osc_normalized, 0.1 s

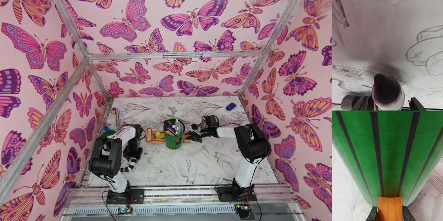R 329 -65 63, 0 93 -37, 100 0 0, 28. L 189 282 28, -35 13 -93, -18 -98 -7, 51. Camera -105 73 888, 62 0 -78, -2 -100 -1

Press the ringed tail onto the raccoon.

[0.000, 0.000, 0.000, 0.000, 0.000, 0.000, 1.00, 0.000, 0.000, 0.000, 0.000, 0.000, 0.000, -0.08]
